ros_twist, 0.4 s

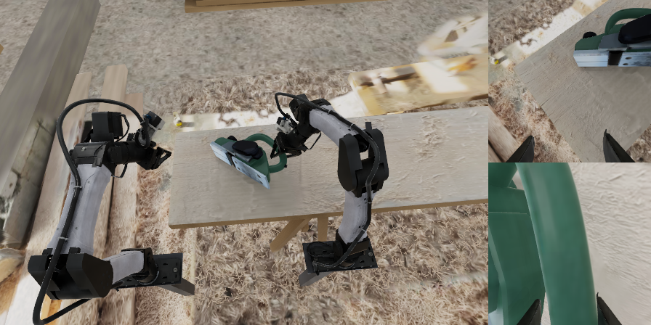R 347 -143 94, -9 51 -85, 13 -85 -52, 43. L 308 230 247, 51 -45 -74, -64 -76 2, 57. Camera -152 -4 932, 50 -2 -87, -7 -100 -2

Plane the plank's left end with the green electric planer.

right_twist: {linear: {x: 0.001, y: 0.000, z: 0.001}, angular: {x: 0.00, y: -0.01, z: 0.00}}
right_gripper: {position: 0.043}
left_twist: {linear: {x: 0.001, y: 0.001, z: 0.001}, angular: {x: 0.00, y: 0.01, z: 0.00}}
left_gripper: {position: 0.058}
